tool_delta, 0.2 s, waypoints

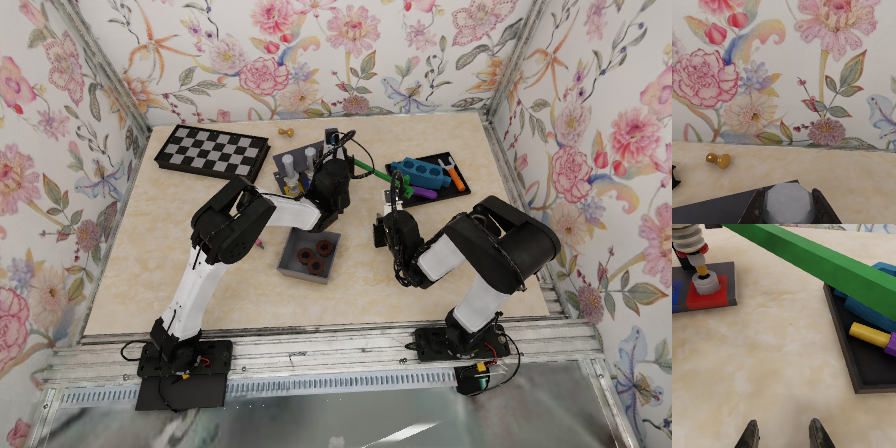R 108 779 511, -16 44 88, 98 0 18, 30. L -30 671 668, -9 -1 100, 100 -2 9, 27. Camera 834, -2 85 53, 100 3 0

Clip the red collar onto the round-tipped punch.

R500500500500500500499 L490502501500499501473
